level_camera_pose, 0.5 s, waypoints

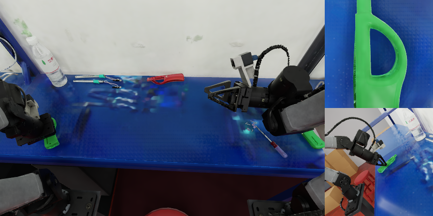R 122 380 342, -99 -3 12, 8 56 82, 69. L -398 529 309, -15 92 36, 89 -3 45, 35. Camera 555, -2 79 61, 100 3 0
R531595336401497512508556582069 L400632327485592536589497545035

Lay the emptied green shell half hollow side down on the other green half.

R531595336401497512508556582070 L400631327485592536589497545066
